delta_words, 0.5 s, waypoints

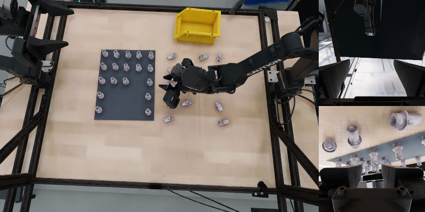R 25 708 296, -76 58 29, -43 -11 -89, 34. L -212 406 305, 100 4 -4, 4 -1 100, 80. Camera 768, 1 96 28, 100 -1 0

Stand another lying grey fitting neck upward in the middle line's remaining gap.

R right 56 down 13 near 1 tipnear 3 cw 2 open 1 L right 0
